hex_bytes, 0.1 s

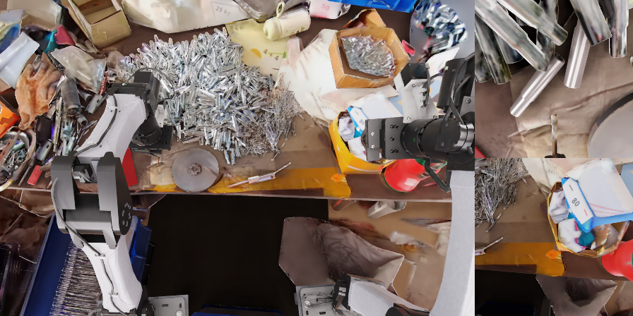R 278 525 263, -1 88 48, 100 -2 5, 92. L -212 790 348, 0 100 -5, 100 -1 -4, 3. Camera 841, 0 92 39, 100 0 0

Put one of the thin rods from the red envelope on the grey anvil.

8008008008008008000007D294A8167FA8168BFFFF
